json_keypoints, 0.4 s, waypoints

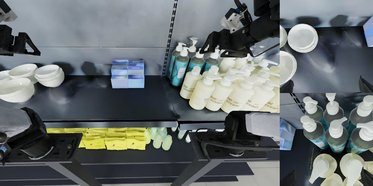R 260 -291 233, 70 16 -70, 6 -98 -16, 91. L 216 384 247, 67 -6 -74, -6 -100 4, 91. Camera -165 3 404, 75 -2 -66, -2 -100 1
{"right": {"points": [176.4, -310.0, 316.1, 257.1, -236.3, 241.7, 263.6, -345.8, 223.4]}, "left": {"points": [136.6, 391.9, 336.4, 213.3, 328.9, 249.2, 219.5, 439.2, 245.1]}}

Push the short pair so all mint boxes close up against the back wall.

{"right": {"points": [153.1, -343.3, 321.3, 229.3, -269.3, 242.3, 241.0, -379.7, 229.2]}, "left": {"points": [135.7, 389.7, 332.1, 210.1, 321.6, 246.4, 217.9, 432.8, 237.8]}}
